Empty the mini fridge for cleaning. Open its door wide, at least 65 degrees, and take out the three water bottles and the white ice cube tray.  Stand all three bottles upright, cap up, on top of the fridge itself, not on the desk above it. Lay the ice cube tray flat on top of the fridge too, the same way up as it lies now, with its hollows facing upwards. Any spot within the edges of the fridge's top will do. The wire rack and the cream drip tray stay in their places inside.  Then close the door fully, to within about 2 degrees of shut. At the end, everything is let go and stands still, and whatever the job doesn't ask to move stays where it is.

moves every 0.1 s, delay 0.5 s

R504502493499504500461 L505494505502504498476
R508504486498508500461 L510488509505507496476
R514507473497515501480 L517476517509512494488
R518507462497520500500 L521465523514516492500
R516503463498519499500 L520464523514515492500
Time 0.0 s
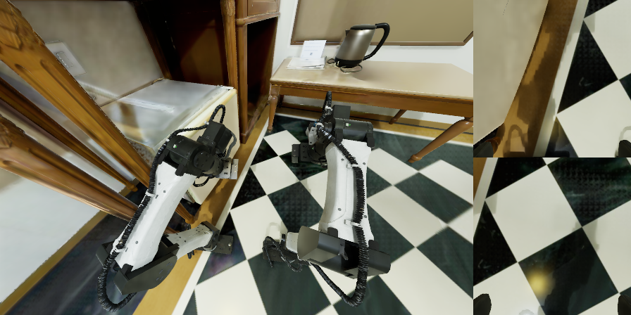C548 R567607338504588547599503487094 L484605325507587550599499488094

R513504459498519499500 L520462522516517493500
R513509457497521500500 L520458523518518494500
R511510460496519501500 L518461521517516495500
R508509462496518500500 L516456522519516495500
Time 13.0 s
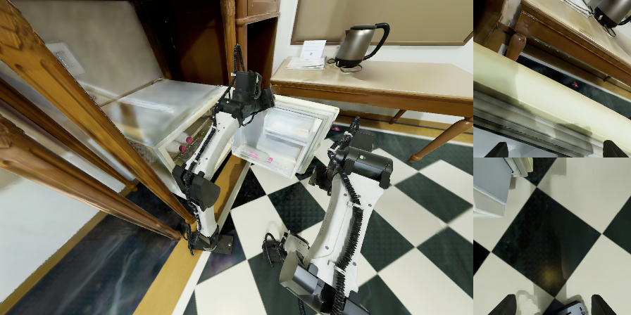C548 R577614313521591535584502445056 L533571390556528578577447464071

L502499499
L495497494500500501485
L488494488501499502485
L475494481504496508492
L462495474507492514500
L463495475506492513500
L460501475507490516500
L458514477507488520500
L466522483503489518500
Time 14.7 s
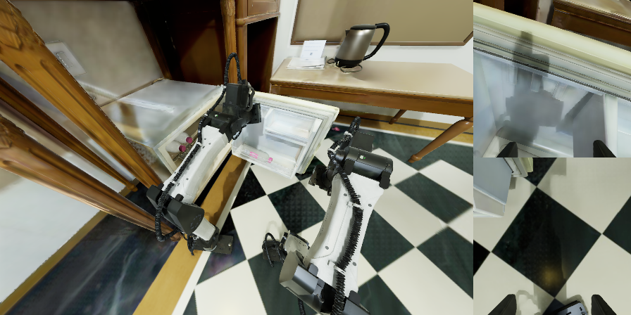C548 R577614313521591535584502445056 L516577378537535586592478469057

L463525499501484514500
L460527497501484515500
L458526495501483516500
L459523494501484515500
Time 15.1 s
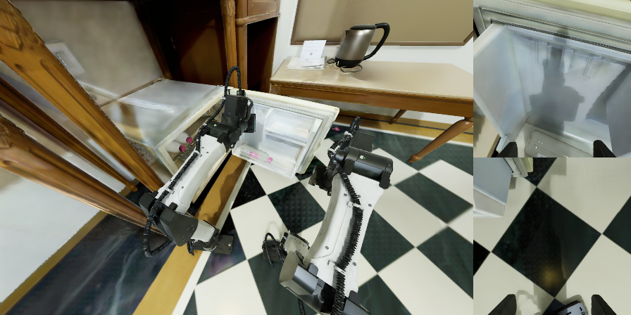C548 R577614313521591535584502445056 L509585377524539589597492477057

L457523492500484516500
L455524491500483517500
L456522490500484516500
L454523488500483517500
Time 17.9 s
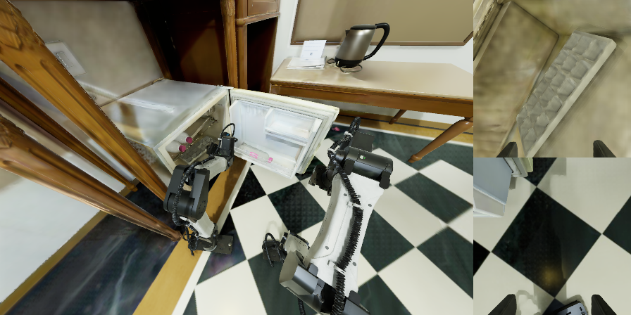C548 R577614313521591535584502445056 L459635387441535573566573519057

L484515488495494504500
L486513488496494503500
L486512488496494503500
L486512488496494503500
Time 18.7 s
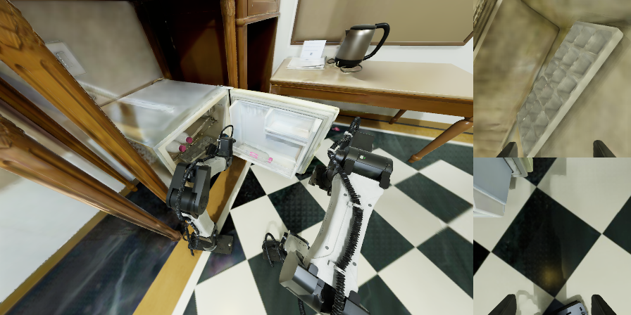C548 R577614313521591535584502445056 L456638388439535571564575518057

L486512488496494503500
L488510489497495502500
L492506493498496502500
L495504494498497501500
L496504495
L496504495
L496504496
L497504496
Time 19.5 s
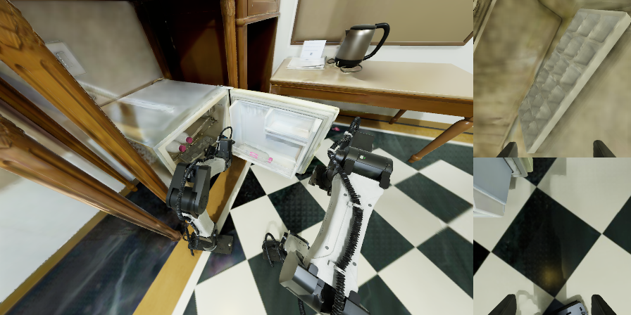C548 R577614313521591535584502445056 L454640386436535568562576519057

L497504496
L497504496
L496504496
L497504496
L497504496
L497504496
L497504496
L497504496
L497504496
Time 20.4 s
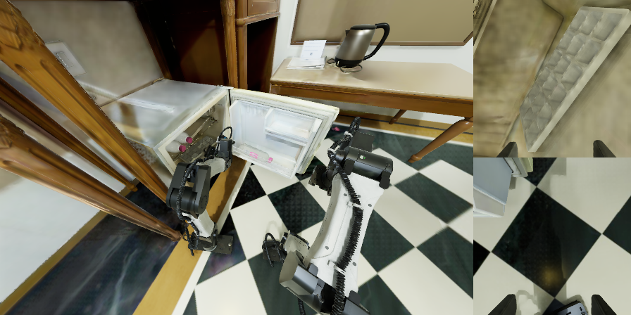C548 R577614313521591535584502445056 L454640386435535567561577519057

L497505499496502503500
L497506502494505505500
L498508507490510510500
L500508514488515513500
L502507518487518516500
L503505520487520517500
L503504520487521518500
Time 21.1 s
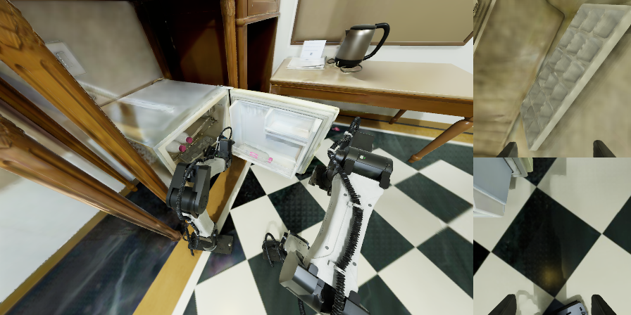C548 R577614313521591535584502445056 L453640385434535566560578518057

L502503520488522519500
L501502519489521519500
L501502518490521519500
L498503517493515515500
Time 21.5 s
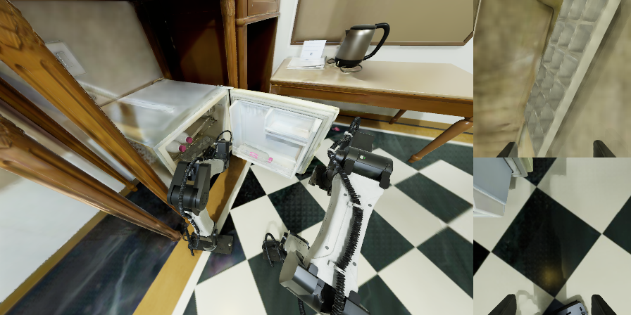C548 R577614313521591535584502445056 L450644387435536567551586502057

L494505517496510512500
L490510517498503507500
L488512518499500504500
L493505517
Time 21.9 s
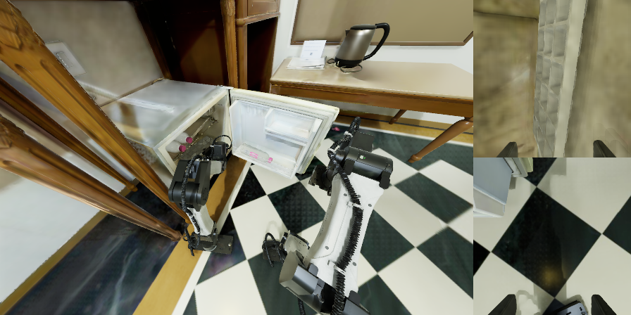C548 R577614313521591535584502445056 L448647390440536571534592482057

L490508515499497501500
L489511512497495501500
L490512510496495500500
L490511508496494500500
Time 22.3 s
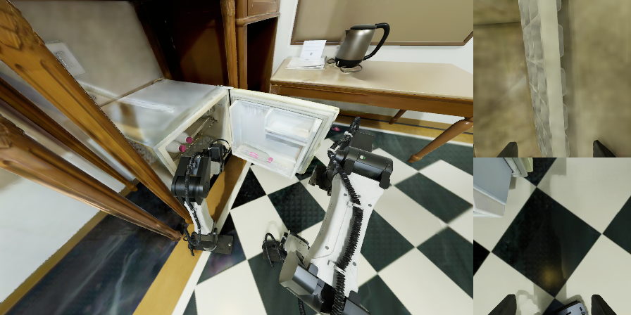C548 R577614313521591535584502445056 L444651393439535571523594473056

L491511506496495499500
L491511506496495499500
L491511506496495499500
L493510506496496499500
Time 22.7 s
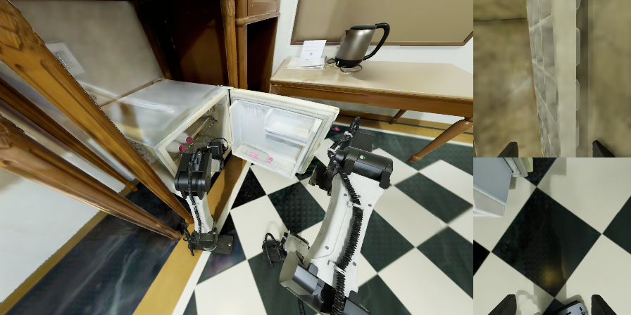C548 R577614313521591535584502445056 L441651398435532569522595477056

L494509507496497499500
L495509507496498499500
L497509505497499499500
L498509503497500499500
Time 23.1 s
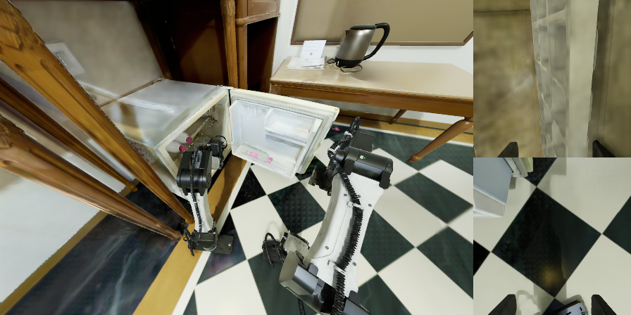C548 R577614313521591535584502445056 L438651400431531565523595479056

L499509502496501499500
L499509502496501499500
L499509502496501499460
L499509502497501499460
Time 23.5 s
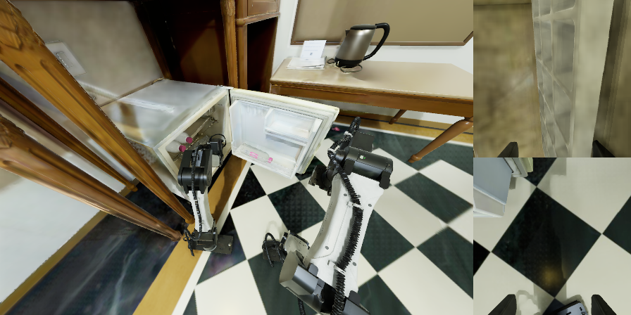C548 R577614313521591535584502445056 L436651402428531563524595480056

L500505503498501499464
L501502504500501498484
L501502504500501498486
L501502504500501499486
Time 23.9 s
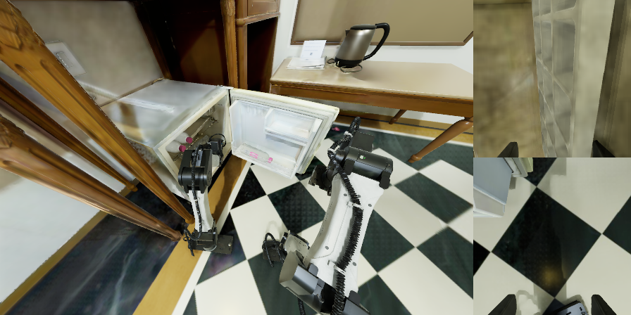C548 R577614313521591535584502445056 L436652402428532562524595479046

L501502504500501499486
L501502504
L501502504
L501502504
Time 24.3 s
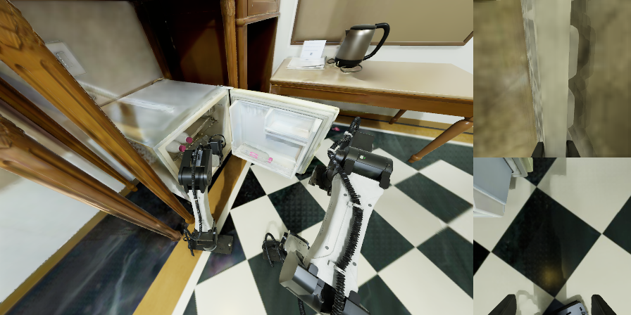C548 R577614313521591535584502445056 L436653401428533561524594477016

L501502504
L502502504
L502501503
L502501503
L502501503
L503501502
L503502502
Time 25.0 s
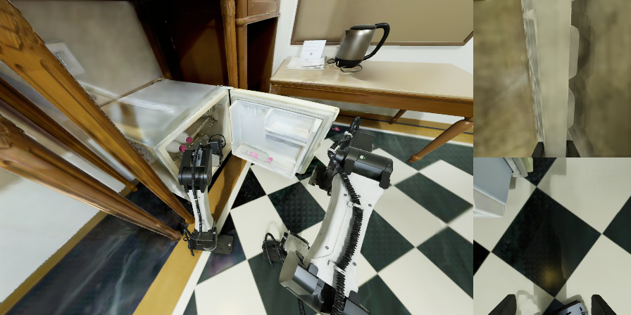C548 R577614313521591535584502445056 L435653402428533561524594478016

L503501502
L503501502
L503502502
L503502502
L503501502
L503502502
L503502502
L503502502
L503501502
L503502502
L503502502
L503501502
L503502502
L503502502
L503501502
L505493498500504501490
L507485494502507502490
L513473480503510504490
L520462466504513505490
L526457461504512503490
L530454466506512502490
L535454471508511500490
L528464478507509500490
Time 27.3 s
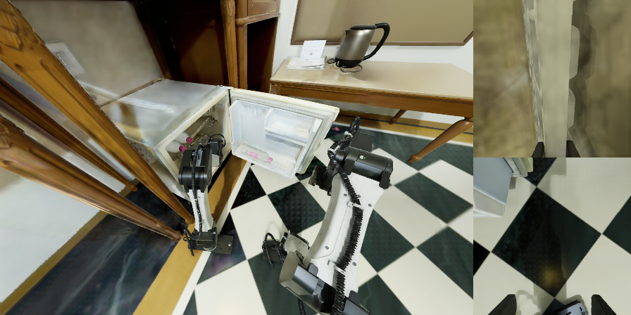C548 R577614313521591535584502445056 L435653401428533562524594478016

L526470474506508499490
L525474469506508499490
L528474462507509498490
L524473470508507497490
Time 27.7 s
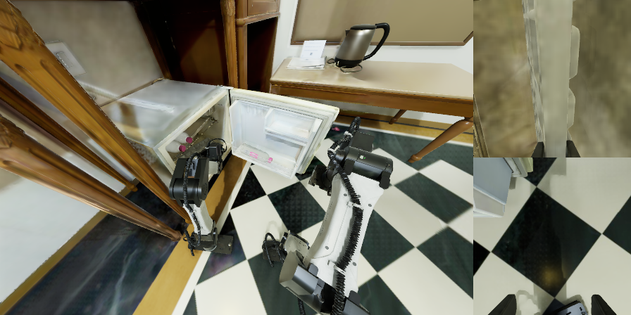C548 R577614313521591535584502445056 L440647389434533567521594474016

L521476469509506496490
L520482465508507496490
L522486456507508496490
L517485465507506496490
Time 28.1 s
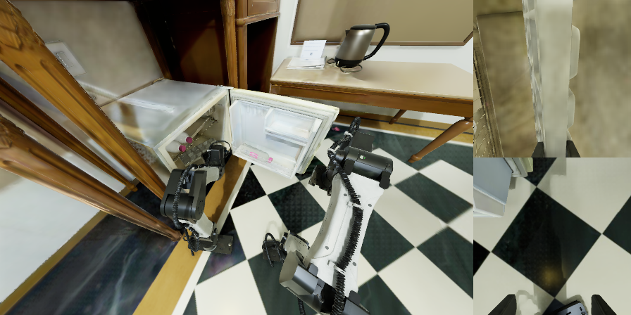C548 R577614313521591535584502445056 L447642380439533572519594473016

L517488467507507496490
L517494464506509497490
L520499458504511497490
L529486465504516498490
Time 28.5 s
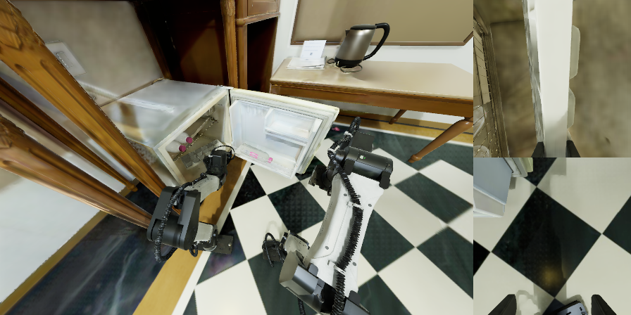C548 R577614313521591535584502445056 L453639370446532577519595474016

L537474474504521498490
L543461478503525499490
L545452480503527500490
L545440478504528501490
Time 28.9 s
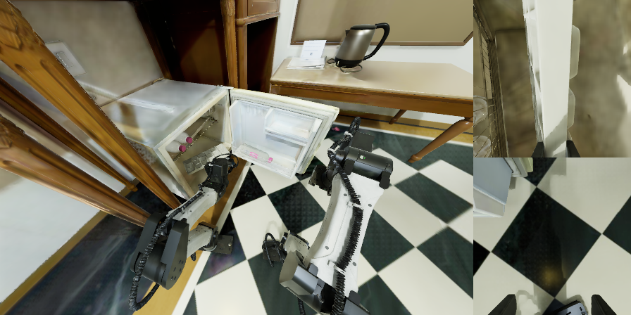C548 R577614313521591535584502445056 L459638359453532582519595473016

L542435474506529500490
L536431472508528501490
L532429473508527503490
L529423481509525504490
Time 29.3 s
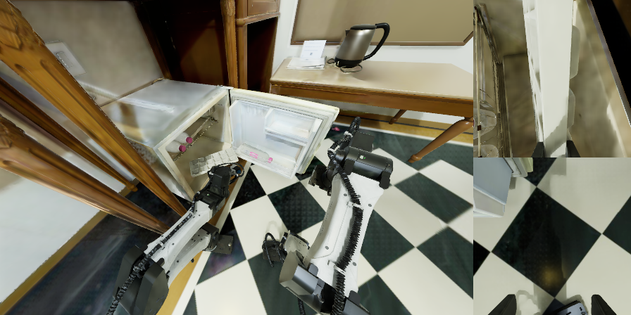C548 R577614313521591535584502445056 L469633351471533590515594470016

L527419486510523505490
L524416488512522506490
L525418488512522507490
L523420488511520507490
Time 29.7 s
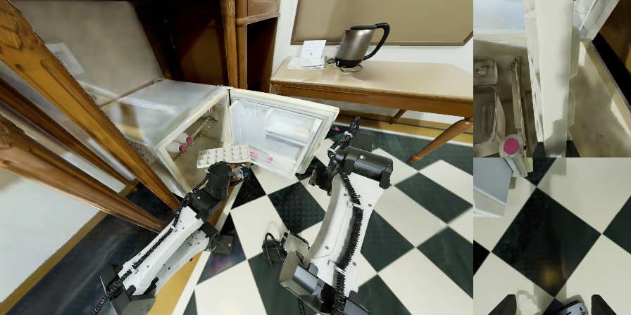C548 R577614313521591535584502445056 L481615345497530595507595470016

L518419487512518505490
L503426500510509503490
L489434512507500501490
L477450521504493500490
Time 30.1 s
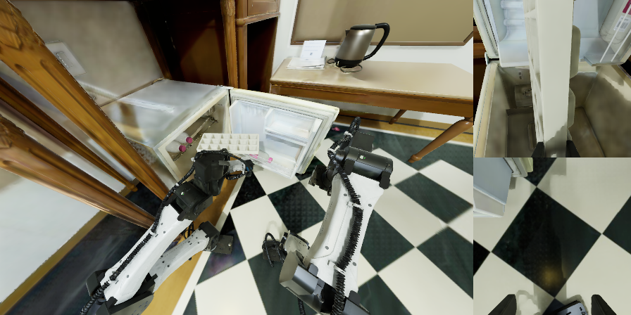C548 R577614313521591535584502445056 L488592342514524596497597476016

L475461521502492499490
L475468518502493499490
L473473512503491499490
L461474513504485499490
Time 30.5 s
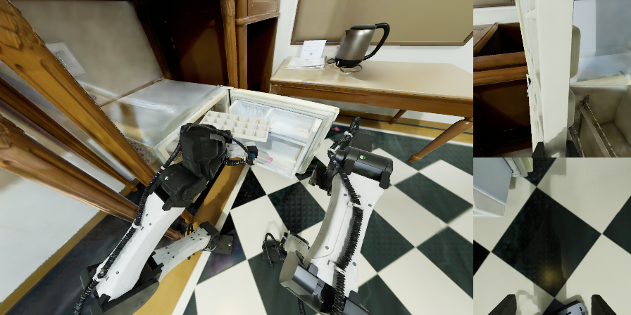C548 R577614313521591535584502445056 L492570343524520595490598482016

L466472512505488498490
L464468514505488498490
L473470509506492497490
L477469508507493497490
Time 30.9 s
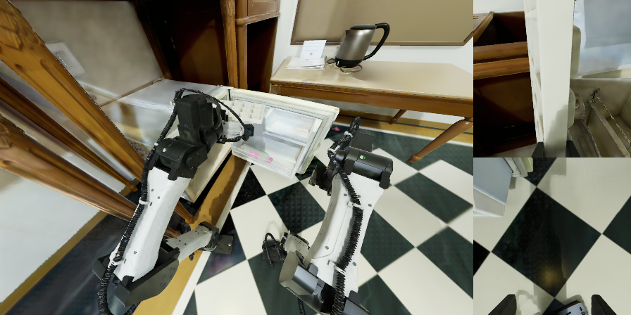C548 R577614313521591535584502445056 L487562354517525595490597477015

L477469509508493497490
L472465515509491496490
L478467511509493497490
L481470513509493497490
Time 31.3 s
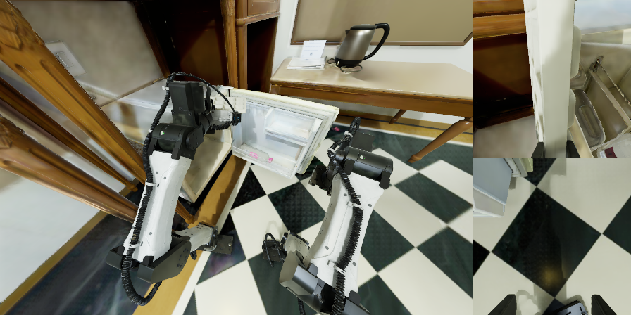C548 R577614313521591535584502445056 L474560363499529596493596471015

L481472516509493497490
L476471522509491497490
L480472517509493497490
L480475516509493498490
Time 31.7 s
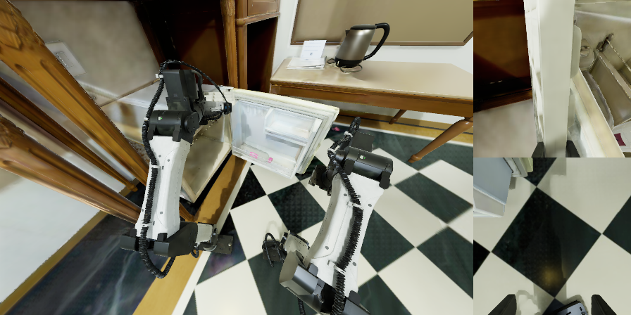C548 R577614313521591535584502445056 L465557370488530595497595469015

L477476515509492498490
L472475519509490499490
L477476515509491499490
L479482514508493499490
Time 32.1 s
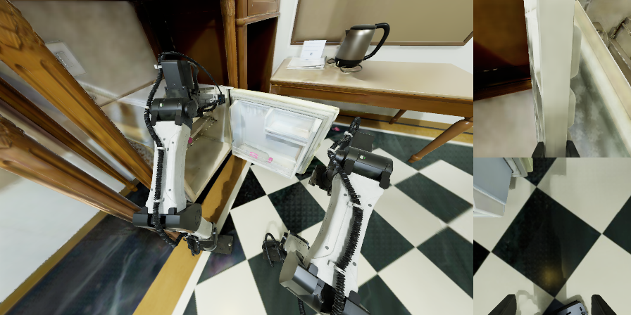C548 R577614313521591535584502445056 L458556379481531593502595468015

L481484511507494499490
L481482510508494499490
L485484509507495500490
L491487506506497500490
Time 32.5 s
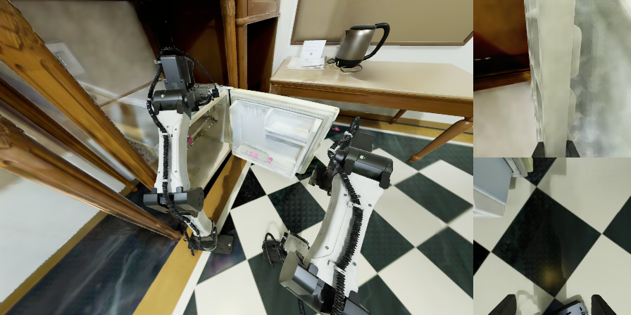C548 R577614313521591535584502445056 L450557388473532591506595468015

L493489504505498500490
L494491504504499501490
L495492504503499501490
L496494504
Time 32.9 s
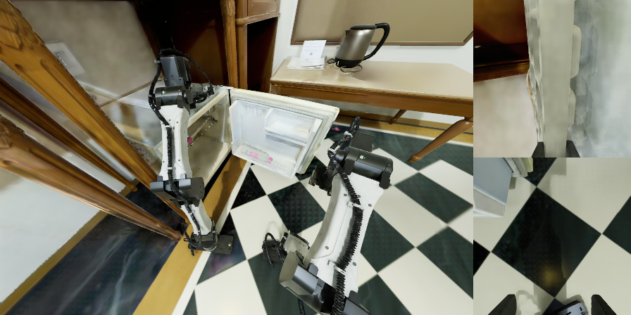C548 R577614313521591535584502445056 L444558394468533589509594468015

L497495503
L497497503501500501490
L497499504
L498499504
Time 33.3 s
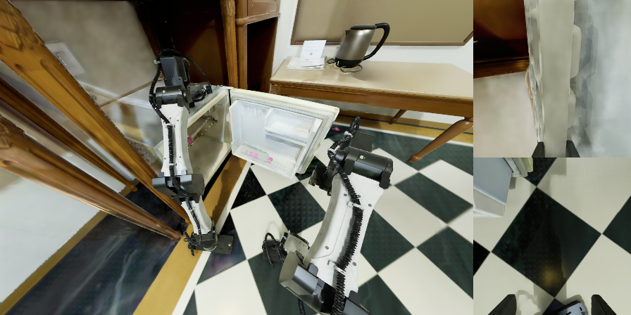C548 R577614313521591535584502445056 L441559397467533588511594469015

hold
hold
hold
hold
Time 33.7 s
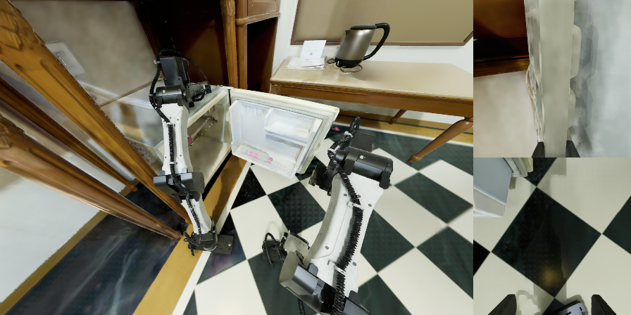C548 R577614313521591535584502445056 L440559398466532588512595470015

L500498500500500500536
L500498500501500500536
R502499506503500496500 L500496499501500501527
R504499511506500493500 L501498498
R507498519512500487500 L503495492501500501500
R508495526518499483500 L505492487502500501500
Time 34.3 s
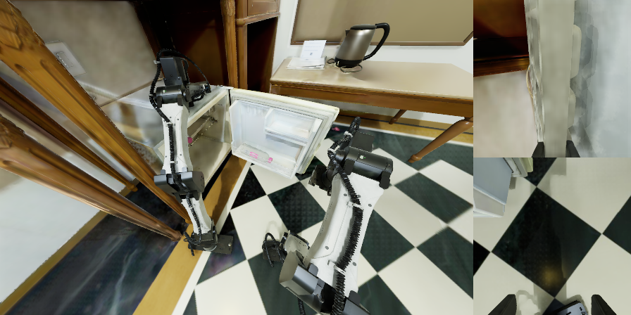C548 R577614313521591535584502445056 L440559399466532588512595470019

R507491530522500481500 L514491475501503501521
R508487532525500481500 L524491464500505500521
R508485527521502485500 L522495464498505500511
R507485524520502488500 L531499466496509499500
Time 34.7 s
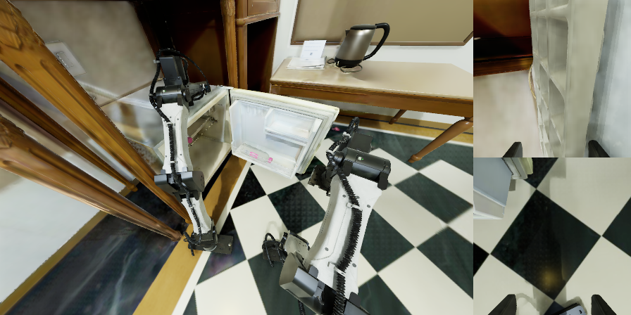C548 R577615314523590537584501446056 L440558399465531589511595471050

R505485523520502489500 L537496468498512499500
R501488522521501490500 L544494464498516498500
R501487518517501492500 L539494468499515498500
R500484517518501493500 L539492466499516498500
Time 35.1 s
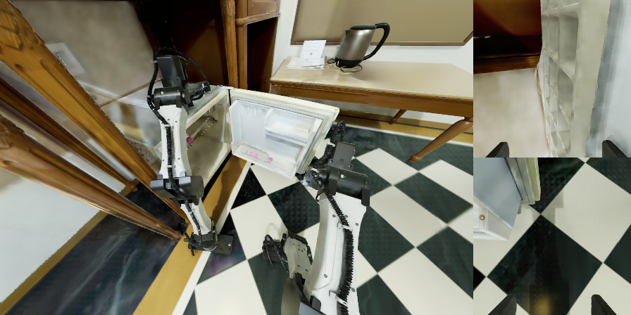C548 R576617320533579551586496450056 L441556394466528590510596474070

R499483517519501493500 L539490464501516499500
R496486516521501493500 L545488459502518499500
R498485514519501494500 L540487462502517499500
R499483516519501494500 L538486461503517499500
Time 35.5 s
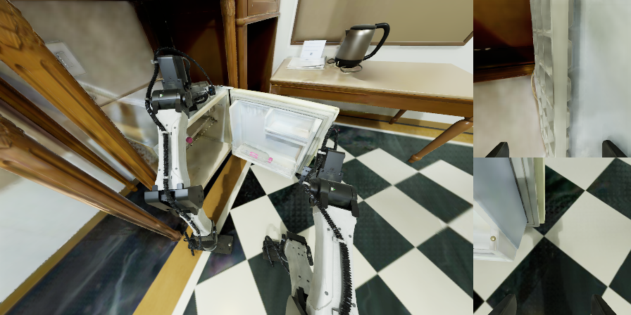C548 R575617324539568562587496450056 L449556387473531591509595470070

R499481518520501493500 L537486460504518499500
R497482520521500492500 L542487456504520499500
R499482516518501494500 L535485462504517499500
R501481518519502493500 L535494466503518499500
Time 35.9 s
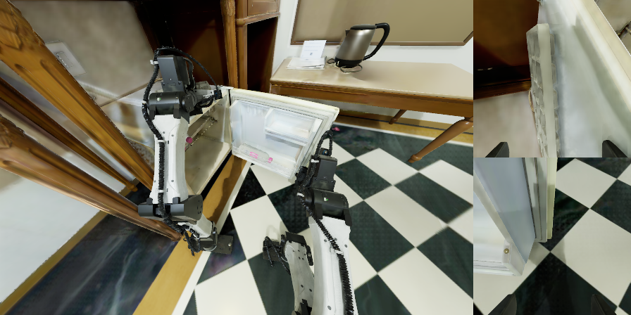C548 R573616327540557571588498452056 L458556380486533593507594467070

R501481521520502492500 L537507471501520499500
R500484521518502492500 L537513474499520499500
R500483518518502492500 L536513477500519498500
R500480516519503492500 L534513479500519498500
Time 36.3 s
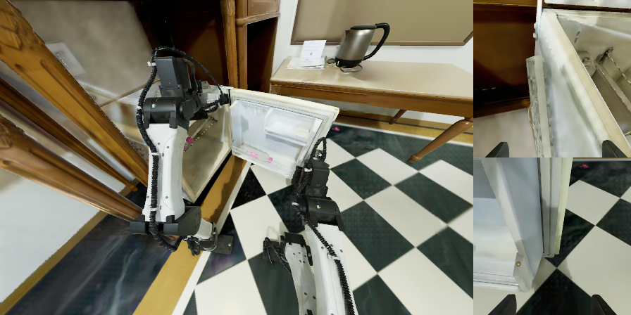C548 R571617331541546579589499454056 L467555371499534594504594466070

R499483515518503492500 L534519480500519498500
R500483512515502493500 L528508483503516498500
R500482509516503494500 L527508484503514497500
R499483508517503494500 L527509484503513497500
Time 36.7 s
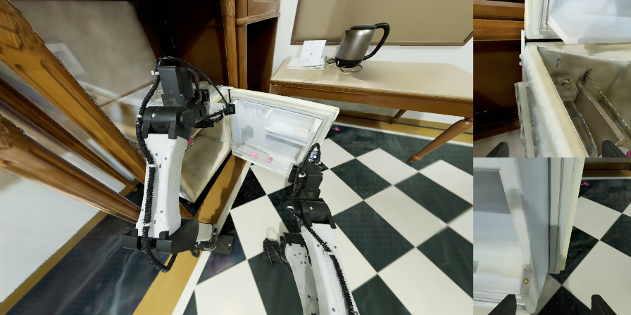C548 R571617336543534583589500454056 L475561366513539591501592461070

R496489507516502494500 L528517483501514497500
R498488505513502495500 L523506486503511497500
R497487505513501496500 L524505492503509497511
R495490507512500497500 L527506498503507497511
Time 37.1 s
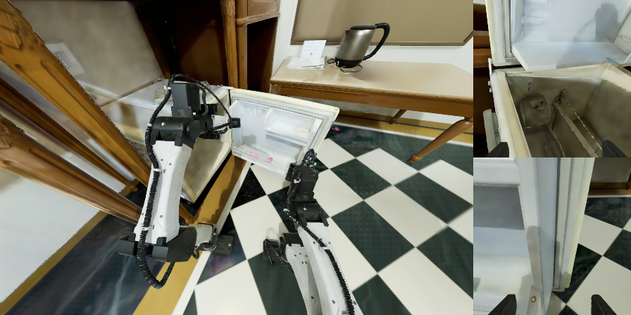C548 R570616339546522586588500453056 L481573363525548584497587451070

R492498508511498497500 L531516501500506497505
R494498506508499497500 L522508500501504497500
R498493509507499497500 L522508504501502498500
R501488513507499498500 L525512506500501498500
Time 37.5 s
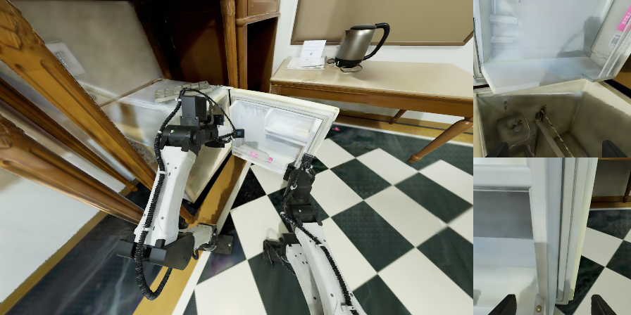C548 R569617341547512587588501453056 L486583361532554578494583445072

R503491517506499498500 L532521508497501499500
R502492515505498498500 L526517507
R504489516505497498500 L524516506499500499500
R505487517505497499500 L525516503499500499500
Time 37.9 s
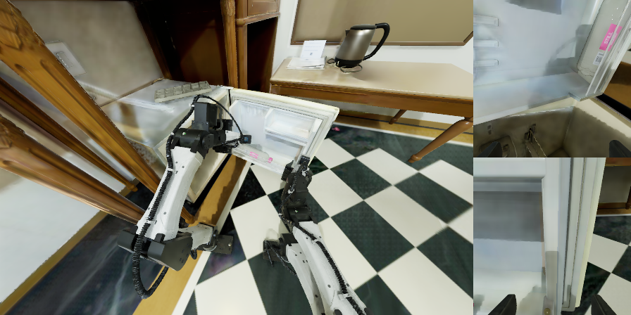C548 R567619343546507589589502454056 L494591361537557573490581441080

R507485518506497499500 L528517501499501500500
R504482519507497498500 L527517501499501500500
R503477517508497498500 L521512500500501500500
R502475514508498498500 L517507499501501499500
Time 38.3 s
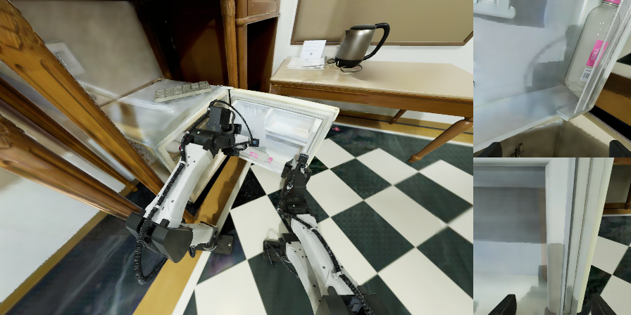C548 R569621347547508588588501453055 L502600363538563568487576436080

R502475511508498498500 L515504498502501499500
R502477510507498498500 L514503498502501499500
R501479510507498498500 L513502498502501499500
R501479510506498498500 L512501498502501498500
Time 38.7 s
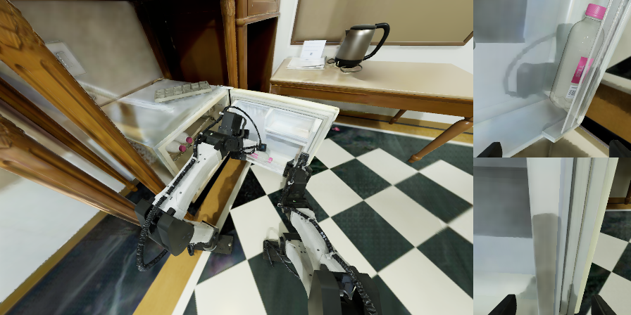C548 R572625351548511587588500452055 L509608363538569562484571432080

R500479509506498498500 L512500498502501498500
R501479509506498498500 L512501497502501498500
R501480509506498498500 L512501498502502498500
R500481508506498498500 L510499498
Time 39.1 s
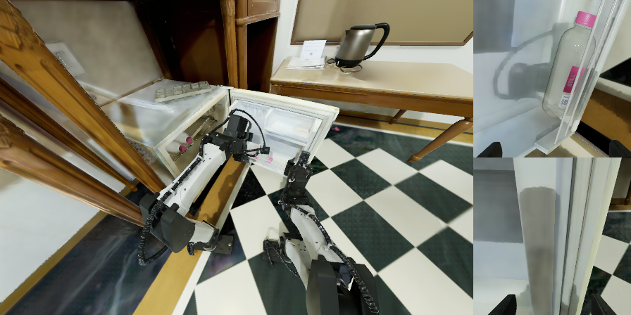C548 R574625352548511587588500452055 L512612363537571560482569430080

R499479508507498498500 L509496499502501498500
R498478507507498498500 L508494499503501498500
R498478507507498498500 L507493498503501498500
R498478507507498498500 L507492498503501498500
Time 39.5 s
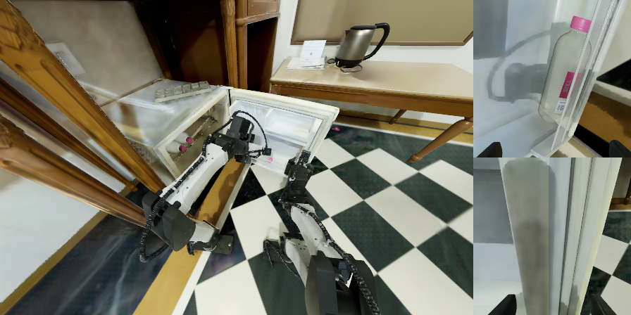C548 R575625353548511587587500451055 L514614362537572559481568429080

R498479507507498498500 L507492498503501498500
R498479507507498498500 L507492498503501498500
R498479507507498498500 L507492498504501498500
R498479507506498498500 L507491498504501498500
